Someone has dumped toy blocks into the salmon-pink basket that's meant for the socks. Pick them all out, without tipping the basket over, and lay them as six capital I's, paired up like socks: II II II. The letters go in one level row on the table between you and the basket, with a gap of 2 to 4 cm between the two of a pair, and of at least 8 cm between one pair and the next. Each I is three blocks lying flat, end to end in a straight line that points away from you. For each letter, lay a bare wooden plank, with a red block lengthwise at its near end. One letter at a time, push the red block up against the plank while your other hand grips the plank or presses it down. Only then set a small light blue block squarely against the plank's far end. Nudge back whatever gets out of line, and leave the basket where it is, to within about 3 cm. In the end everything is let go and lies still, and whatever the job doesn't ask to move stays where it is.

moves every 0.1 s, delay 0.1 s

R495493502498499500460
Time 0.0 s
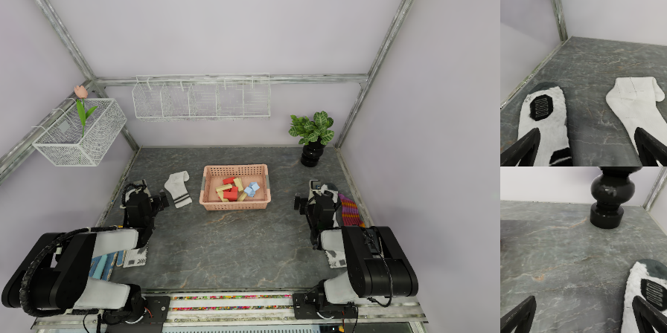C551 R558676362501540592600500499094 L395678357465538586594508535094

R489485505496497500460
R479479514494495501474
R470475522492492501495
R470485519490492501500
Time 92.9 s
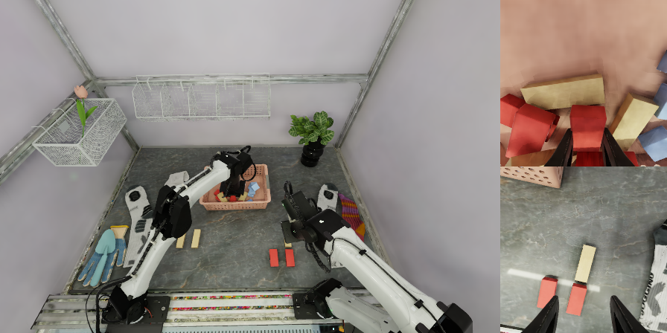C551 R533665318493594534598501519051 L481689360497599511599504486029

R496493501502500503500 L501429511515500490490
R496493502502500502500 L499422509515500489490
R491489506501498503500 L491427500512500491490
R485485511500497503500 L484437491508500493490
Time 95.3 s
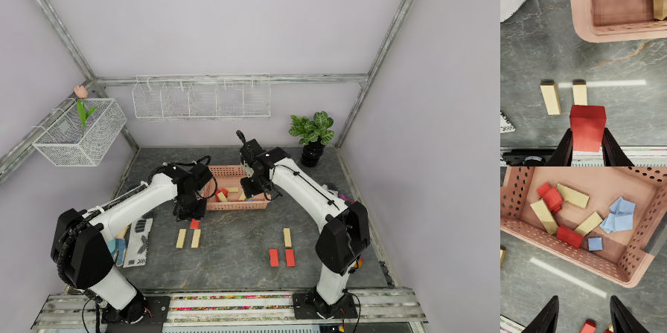C551 R497654349478596519591513540051 L450667322498600498600502494028

R461506517495490505500 L479510471498498498490
R468506512496491504500 L484504478
R470511508495491503500 L486504480500499497490
R469512506495491504500 L485507478500499497490
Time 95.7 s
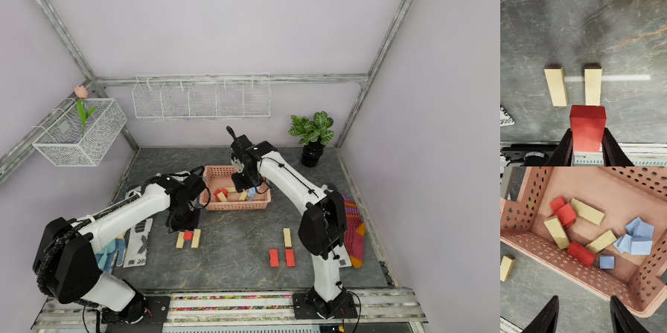C551 R488657355474596514588517545051 L444672314497600494600503495028

R462514511495490505500 L481512471498498498490
R470512507496492504500 L486506479
R474514503495492504500 L489505483500499497490
R477512500495493504500 L490505485501499497490
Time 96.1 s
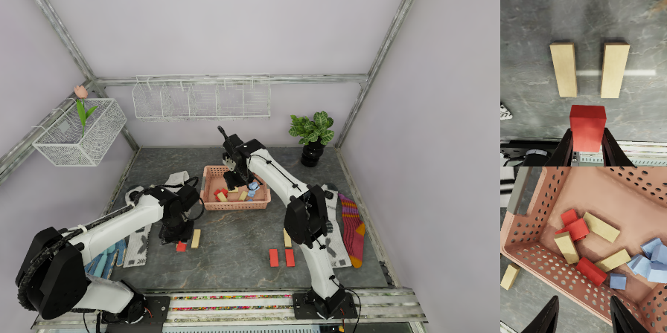C551 R479663360472596509584520550051 L439677305496599490600504497028

R475511503496493505500 L488506482
R476512502496493504500 L490504484500499497490
R482509497496494503500 L494500492501499497490
R485507496497494503500 L496499494
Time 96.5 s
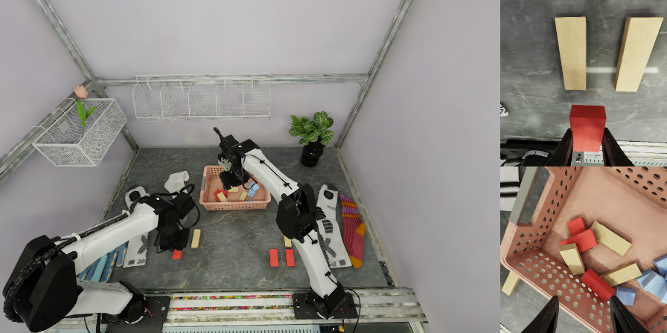C551 R475666362469595506582523552051 L435680299496599488600504498028

R486506495497495503500 L496500493
R485506497498495503500 L495500492501500498490
R485507497497495503500 L495499492
R486508496497495503500 L496499494500500498490
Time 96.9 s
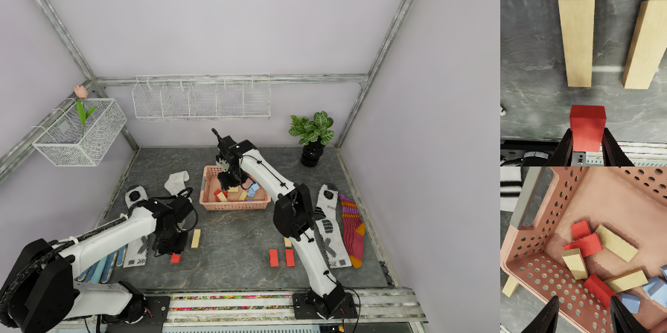C551 R472668363469595503581525554051 L434682297496599487600504498028

R487507496497495503500 L496499493
R487507496497496503500 L495499493
R488505497498496503500 L496498494
R489503496498496502500 L498496497501500497490
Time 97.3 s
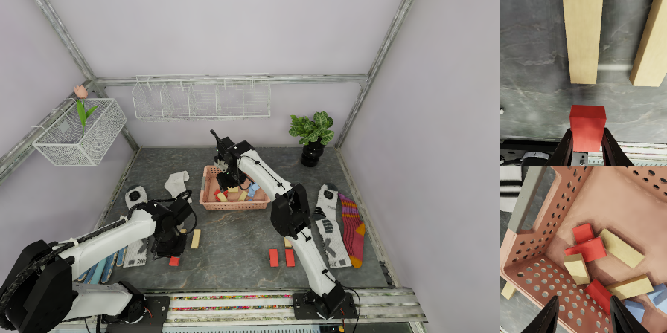C551 R471670363468595502580526554051 L433683295495599486600504498028

R491502495498496502500 L499495499501500497490
R492501495498497502500 L499495500
R493501494498497502500 L499495500
R493501494498497502500 L499495500
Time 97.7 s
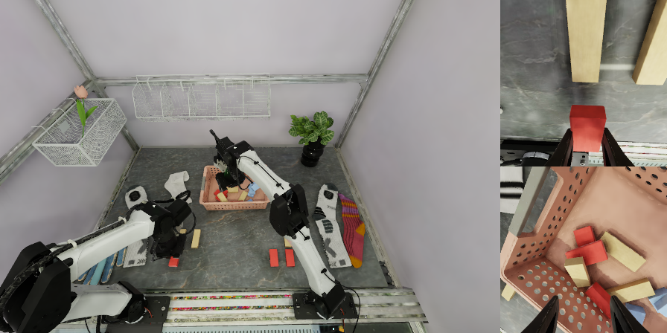C551 R470671364467595502579526555051 L433683294496599485600504499028

R493501494498497502500 L499495500
R493501494498497502500 L499495499
R493501494498497502500 L500495499
R494501495498498501500 L500497498
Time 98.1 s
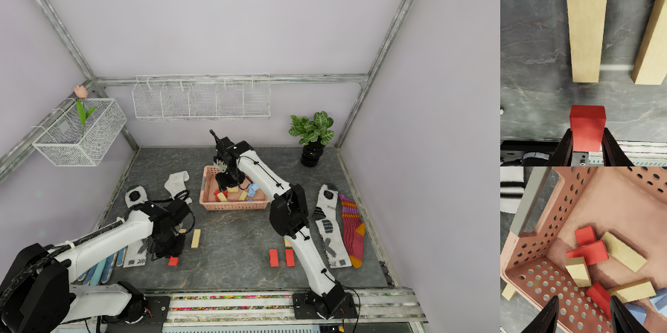C551 R469671364467594501579527555051 L432683295497599486600503499028

R495501496 L499498498
R498502498 L499498498
L499498498
L499498498
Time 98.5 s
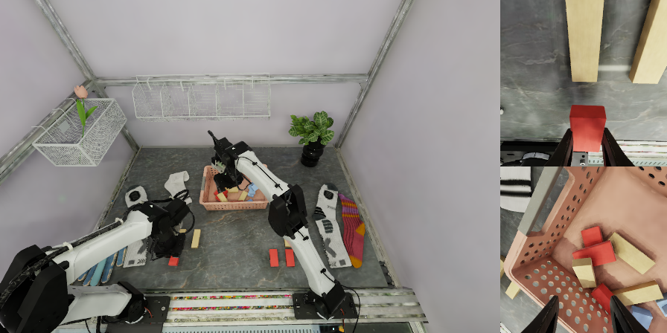C551 R468671362466594500578528557051 L433683295498599487600502499028

L499498498
L499498498
L499499498
L499499498
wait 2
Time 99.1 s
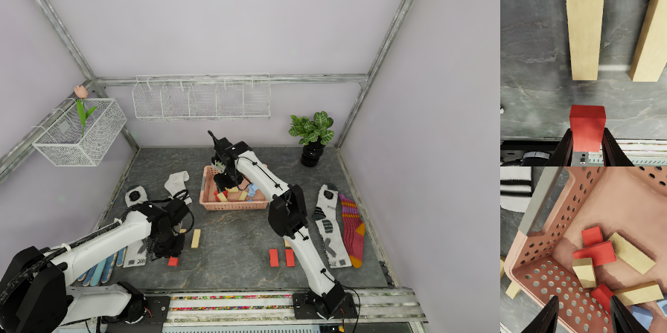C551 R468671362466594500577528557051 L432682294498599487600502499028

R496508500504500501493 L498509500500499501490
R492515500508500503493 L497519500
R492510501509500503500 L498518500
R487493510513500506500 L500517503
R484480518515501508500 L502514506
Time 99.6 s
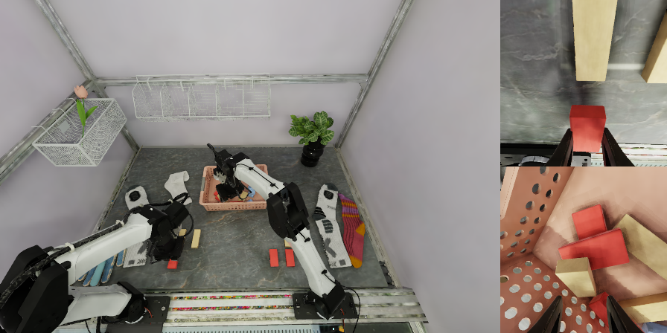C551 R468684358470595495578528556044 L431685293498599485600502499028

R488481516514502507500 L502514505
R492486512511502505500 L501513504
R494484510509502504500 L501510504
R494483510509502504500 L501508504
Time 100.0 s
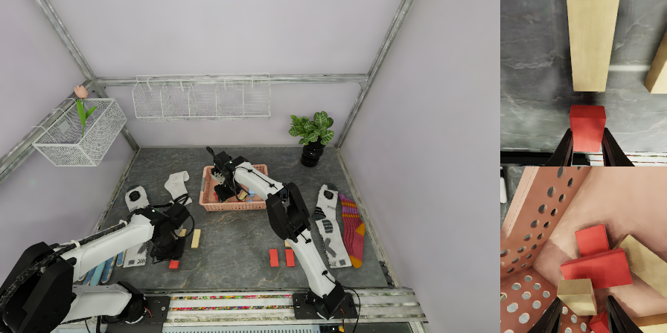C551 R466686360466594501576527559044 L432688294498599486600502499028

R494483510508502504500 L501506503
R495486508507502503500 L500506502
R495486508507502503500 L500505501
R496488507506502502500 L500505501
